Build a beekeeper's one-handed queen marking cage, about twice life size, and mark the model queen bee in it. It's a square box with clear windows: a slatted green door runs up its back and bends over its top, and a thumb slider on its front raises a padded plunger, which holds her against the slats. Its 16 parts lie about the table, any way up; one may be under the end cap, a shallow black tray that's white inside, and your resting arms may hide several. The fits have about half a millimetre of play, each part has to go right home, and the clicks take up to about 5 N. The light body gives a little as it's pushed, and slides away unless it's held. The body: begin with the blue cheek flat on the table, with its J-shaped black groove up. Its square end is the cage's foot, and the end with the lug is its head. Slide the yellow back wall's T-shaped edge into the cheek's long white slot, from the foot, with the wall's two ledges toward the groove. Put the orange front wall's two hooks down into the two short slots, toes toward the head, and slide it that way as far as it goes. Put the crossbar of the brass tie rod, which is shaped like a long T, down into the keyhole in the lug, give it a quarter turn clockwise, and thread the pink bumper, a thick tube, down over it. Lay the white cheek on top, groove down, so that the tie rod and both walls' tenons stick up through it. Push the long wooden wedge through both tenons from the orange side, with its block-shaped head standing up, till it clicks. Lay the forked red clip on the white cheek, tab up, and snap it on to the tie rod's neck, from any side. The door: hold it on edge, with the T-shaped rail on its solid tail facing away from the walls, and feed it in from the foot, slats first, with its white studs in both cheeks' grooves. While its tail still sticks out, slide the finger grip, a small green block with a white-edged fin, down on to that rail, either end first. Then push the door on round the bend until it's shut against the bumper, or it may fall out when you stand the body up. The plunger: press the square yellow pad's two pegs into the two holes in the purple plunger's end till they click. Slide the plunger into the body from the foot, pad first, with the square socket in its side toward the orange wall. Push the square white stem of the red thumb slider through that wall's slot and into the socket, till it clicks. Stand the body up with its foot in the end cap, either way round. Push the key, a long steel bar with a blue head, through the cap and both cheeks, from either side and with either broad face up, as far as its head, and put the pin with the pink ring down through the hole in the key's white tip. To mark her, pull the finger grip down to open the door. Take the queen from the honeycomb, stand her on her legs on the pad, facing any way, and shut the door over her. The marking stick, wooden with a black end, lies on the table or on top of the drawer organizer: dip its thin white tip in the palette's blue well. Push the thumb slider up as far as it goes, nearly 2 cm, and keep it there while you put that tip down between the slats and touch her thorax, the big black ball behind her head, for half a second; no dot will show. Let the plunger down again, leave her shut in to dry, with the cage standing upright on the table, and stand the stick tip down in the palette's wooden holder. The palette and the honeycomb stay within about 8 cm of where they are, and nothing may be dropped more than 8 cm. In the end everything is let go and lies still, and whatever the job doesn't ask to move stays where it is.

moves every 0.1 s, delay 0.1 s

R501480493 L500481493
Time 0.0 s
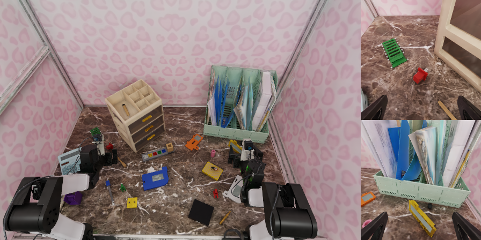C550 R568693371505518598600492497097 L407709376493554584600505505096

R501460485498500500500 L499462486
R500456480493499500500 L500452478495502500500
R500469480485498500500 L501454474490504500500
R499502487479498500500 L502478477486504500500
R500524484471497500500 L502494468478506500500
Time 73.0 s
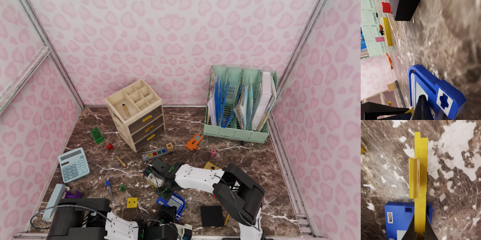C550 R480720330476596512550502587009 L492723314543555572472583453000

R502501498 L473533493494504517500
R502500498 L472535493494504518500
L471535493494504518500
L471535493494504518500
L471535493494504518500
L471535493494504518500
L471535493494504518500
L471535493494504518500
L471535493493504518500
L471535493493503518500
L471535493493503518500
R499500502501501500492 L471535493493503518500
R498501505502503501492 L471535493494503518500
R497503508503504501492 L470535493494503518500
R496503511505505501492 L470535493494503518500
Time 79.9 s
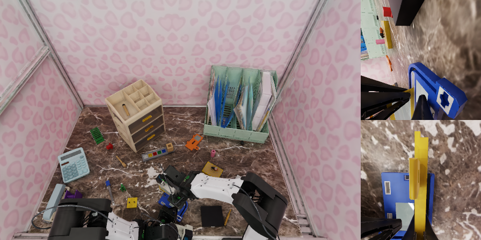C550 R493721322477597513554502584009 L493723313544555571472583452000

R526508494501504494492 L467535494495502519500
R525508495501504494492 L467535494495502519500
R521507498501504494492 L466535494495502520500
R517507497500504494492 L466535495495502520500
R514507496499503494492 L466535495495502520500
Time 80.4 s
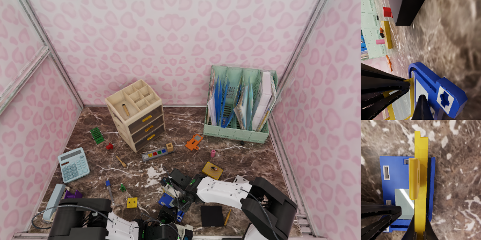C550 R498721319478597513554502584009 L493723313544555571472583452000

R514507494498502494492 L467535495495502519500
R514507492497502495492 L467535495495502520500
R514506490496502495492 L467535494495502520500
R513506490496502495492 L467535495495502519500
R512507492497502495492 L466535495495502519500
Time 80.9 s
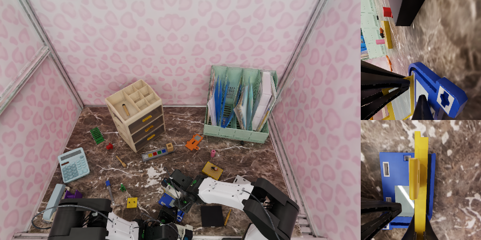C550 R499721319478597512554502584009 L493723313544555571472583452000

R511506492497502495492 L466535495495502519500
R511506492497502495492 L467535495495502519500
R511507492497502495492 L466535495495502519500
R511506492497502495492 L466535495495502519500
R510506493497502495492 L466535495495502519500
R510506493497501495492 L466535495495502519500
R509506494497501495492 L466535495495502519500
R509506494497501495492 L466535495495502519500
R513505500500502494492 L466535495495502519500
R516504504502504493492 L466535495495502519500
R517505505503504492492 L466535494495502519500
R517505501501503492492 L466535495495502519500
R517506497499502492492 L466535495495502519500
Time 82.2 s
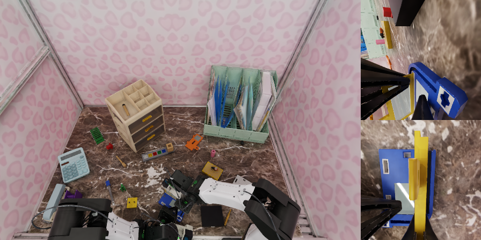C550 R500721318478597512554502584009 L493723313544555571472583452000

R517507495498501492492 L466535495495502519500
R517507494498501492492 L466535495495502519500
R518508492497500492492 L466535495495502519500
R519508489496500492492 L466535495495502519500
R520509487495499491492 L466535495495502519500
R519509486494499491492 L466535495495502520500
R518509487494499491492 L466535495495502520500
